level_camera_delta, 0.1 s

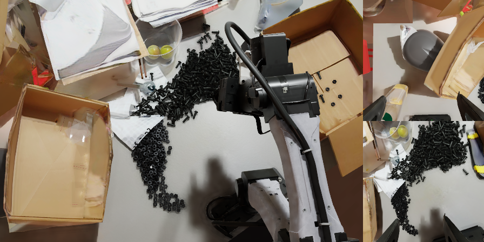R 102 723 315, -31 89 35, 94 33 1, 53. L -399 629 77, -22 90 37, 84 -2 54, 92. Camera 932, 0 94 34, 100 0 0

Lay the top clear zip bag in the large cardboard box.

R467500484500512504501 L500500500500500500501
